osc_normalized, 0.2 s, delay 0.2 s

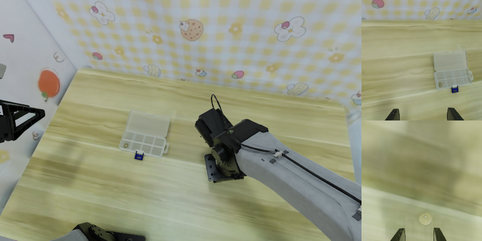R 216 -63 34, -3 -2 -100, 23 -97 1, 29. L 260 371 253, 62 -33 -72, -25 -94 22, 49. Camera 101 11 615, 41 10 -91, 11 -99 -6

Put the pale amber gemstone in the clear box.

[-0.002, -0.005, -0.039, -0.004, 0.004, -0.004, 0.36, 0.000, 0.000, 0.000, 0.000, 0.000, 0.000, -0.05]
